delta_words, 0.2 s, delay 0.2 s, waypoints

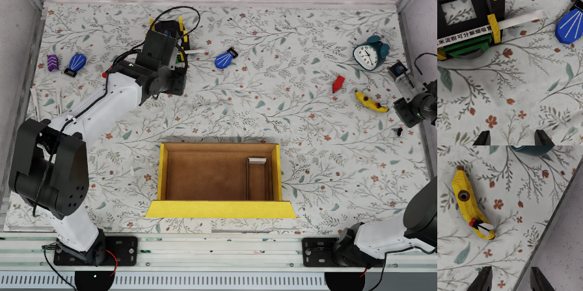R 490 771 374, 13 85 50, 79 -40 47, 37. L -111 777 443, 18 85 50, 97 -7 -24, 36. Camera 867, 1 95 31, 100 -1 0

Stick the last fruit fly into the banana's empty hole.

R right 6 down 4 near 23 tipnear 17 ccw 13 tipright 8 close 1 L left 1 away 1 tipaway 0
